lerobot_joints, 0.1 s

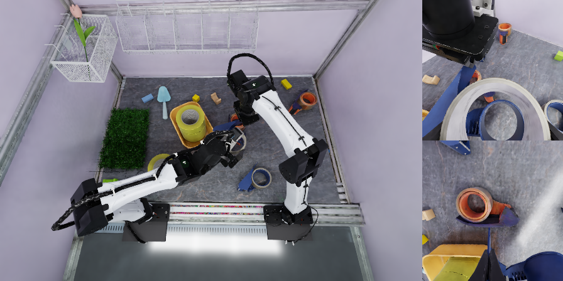R joints 30 119 121 -86 7 97, 371 -113 178, 16 -5 -99, -92 -38 -13, 3. L joints -61 84 58 -5 -14 -2, 251 -64 209, 62 -62 -49, -74 -67 -8, 87. Camera 0 0 851, 38 3 -93, 2 -100 -3
{"right_j1.pos": 29.9, "right_j2.pos": 118.5, "right_j3.pos": 120.8, "right_j4.pos": -85.5, "right_j5.pos": 7.2, "right_j6.pos": 96.9, "right_grip.pos": 3, "left_j1.pos": -61.1, "left_j2.pos": 83.6, "left_j3.pos": 58.1, "left_j4.pos": -4.7, "left_j5.pos": -14.5, "left_j6.pos": -2.3, "left_grip.pos": 94}

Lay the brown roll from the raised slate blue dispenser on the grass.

{"right_j1.pos": 29.9, "right_j2.pos": 118.7, "right_j3.pos": 121.2, "right_j4.pos": -85.4, "right_j5.pos": 5.7, "right_j6.pos": 97.2, "right_grip.pos": 0, "left_j1.pos": -61.4, "left_j2.pos": 82.7, "left_j3.pos": 58.2, "left_j4.pos": -5.1, "left_j5.pos": -14.4, "left_j6.pos": -2.6, "left_grip.pos": 50}
